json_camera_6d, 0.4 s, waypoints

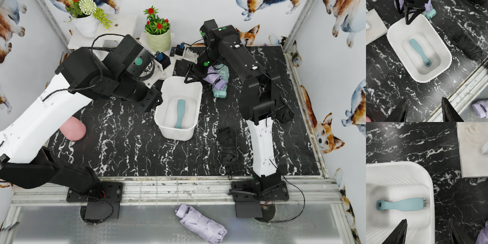R 20 -186 874, -60 40 70, 17 -78 60, 54. L -83 -72 625, 36 8 93, 71 61 -33, 42. Camera 835, -1 -47 -88
{"right": {"position": [0.020, -0.186, 0.874], "rotation": [-0.784, -0.474, -0.401, 0.170, -0.785, 0.596], "gripper": 0.054}, "left": {"position": [-0.083, -0.072, 0.625], "rotation": [0.598, -0.784, -0.166, 0.714, 0.615, -0.335], "gripper": 0.042}}

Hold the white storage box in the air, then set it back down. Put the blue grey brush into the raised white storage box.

{"right": {"position": [0.047, -0.192, 0.837], "rotation": [-0.785, -0.464, -0.410, 0.158, -0.790, 0.592], "gripper": 0.054}, "left": {"position": [-0.083, -0.072, 0.625], "rotation": [0.598, -0.784, -0.166, 0.714, 0.615, -0.335], "gripper": 0.042}}
